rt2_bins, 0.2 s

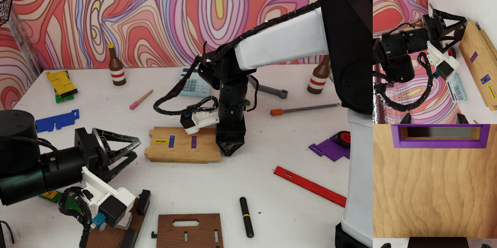R 309 -126 29, 1 -1 -100, 100 -6 2, 70. L 168 77 163, 57 -77 -28, -1 34 -94, 37. Camera -127 -34 495, 74 2 -68, 0 -100 -3

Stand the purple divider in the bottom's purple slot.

0 128 128 137 129 127 128 62 128 128 128 128 128 128 153
